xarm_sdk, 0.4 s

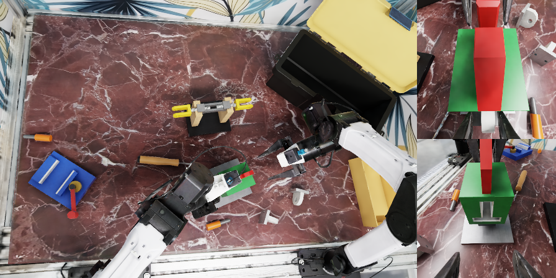R 264 -106 94, -31 82 -48, 94 34 -1, 59. L 212 44 100, 25 -65 -72, -94 -35 -1, 28. Camera 153 197 857, 23 -18 -96, -4 -98 17
right.set_servo_cartesian([263.6, -105.7, 93.6, -179.1, -61.6, 109.3])
right.set_gripper_position(536)
left.set_servo_cartesian([212.4, 44.2, 100.3, -179.6, -43.9, -69.5])
left.set_gripper_position(255)

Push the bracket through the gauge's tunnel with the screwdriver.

right.set_servo_cartesian([263.8, -105.6, 93.8, -179.3, -61.6, 109.5])
right.set_gripper_position(541)
left.set_servo_cartesian([187.1, 78.8, 121.9, -182.5, -41.5, -70.9])
left.set_gripper_position(275)
